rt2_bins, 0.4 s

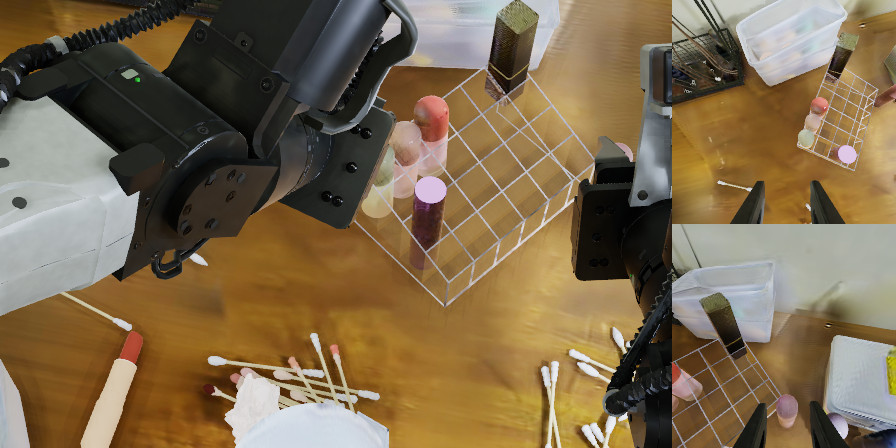R 472 -113 102, 88 26 -39, 29 -96 1, 31. L 399 71 171, 67 -6 -74, -19 -98 -10, 32. Camera -14 -44 765, 50 13 -86, 25 -97 0

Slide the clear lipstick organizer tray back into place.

0 125 140 130 130 122 169 185 157 130 138 132 138 76 168
